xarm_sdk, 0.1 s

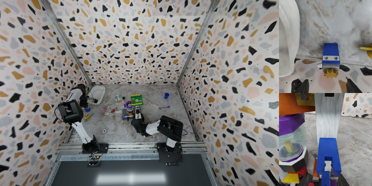R 274 -42 101, 95 11 -28, 12 -99 2, 43. L 371 481 98, 1 24 -97, -99 -15 -5, 55. Camera -138 -48 898, 64 -2 -77, -1 -100 1
right.set_servo_cartesian([273.6, -42.0, 100.8, 176.2, -73.6, 10.3])
right.set_gripper_position(386)
left.set_servo_cartesian([370.8, 480.8, 98.0, -177.0, 13.7, -80.7])
left.set_gripper_position(500)

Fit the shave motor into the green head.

right.set_servo_cartesian([279.8, -44.9, 99.8, 175.9, -74.3, 10.3])
right.set_gripper_position(395)
left.set_servo_cartesian([364.5, 485.1, 87.2, -179.9, 14.7, -80.9])
left.set_gripper_position(484)
